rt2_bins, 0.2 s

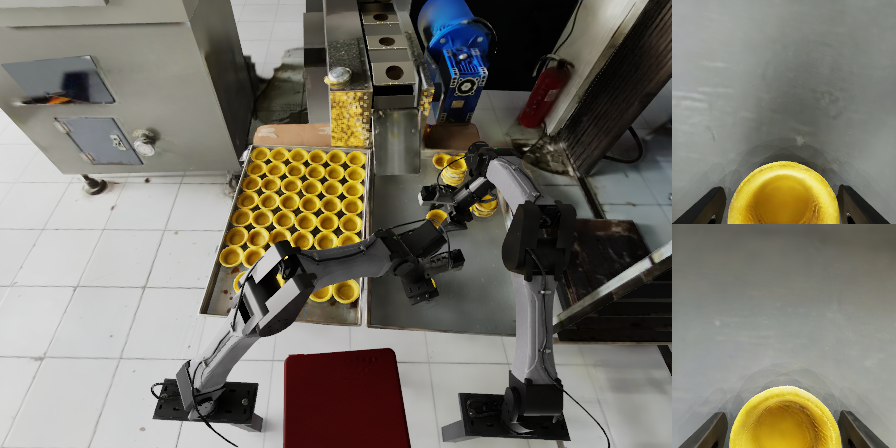R 475 -215 19, -6 50 -87, 100 10 -1, 76. L 276 -161 22, 11 -48 -87, -97 -23 0, 75. Camera -101 30 814, 57 4 -82, 5 -100 -1

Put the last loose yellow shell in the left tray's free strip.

0 128 128 128 128 128 128 43 128 128 128 128 128 128 45
